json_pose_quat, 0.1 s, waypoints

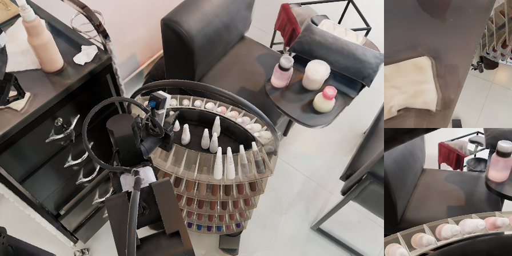R 440 -28 839, 96 -18 -22, -18 -98 1, 16. L 278 281 996, 45 1 -89, 2 -100 0, 92. Camera 6 -242 1522, 51 19 -84, 35 -94 0
{"right": {"position": [0.440, -0.028, 0.839], "rotation": [0.061, 0.779, -0.070, 0.620], "gripper": 0.016}, "left": {"position": [0.278, 0.281, 0.996], "rotation": [0.004, -0.972, -0.010, -0.233], "gripper": 0.092}}

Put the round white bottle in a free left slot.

{"right": {"position": [0.432, -0.018, 0.870], "rotation": [0.027, 0.787, -0.084, 0.611], "gripper": 0.011}, "left": {"position": [0.278, 0.281, 0.997]}}
